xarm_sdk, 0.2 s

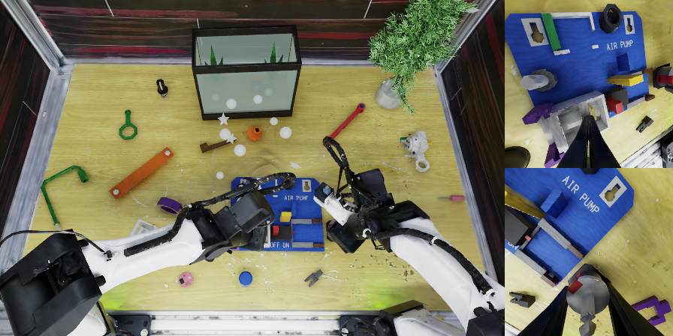R 223 -219 43, 20 18 -96, 70 -72 1, 51. L 214 -21 48, 26 -37 -89, -26 -92 30, 0. Camera 4 -5 857, 42 -1 -91, 0 -100 1
right.set_servo_cartesian([222.7, -218.9, 43.3, 179.2, -15.7, 44.5])
right.set_gripper_position(485)
left.set_servo_cartesian([214.4, -20.7, 48.5, 161.3, -19.5, -9.1])
left.set_gripper_position(0)

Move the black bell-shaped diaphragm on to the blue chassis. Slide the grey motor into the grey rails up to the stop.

right.set_servo_cartesian([221.2, -217.6, 42.3, 179.5, -15.6, 44.7])
right.set_gripper_position(377)
left.set_servo_cartesian([203.0, -6.2, 25.0, 164.5, -15.6, -10.1])
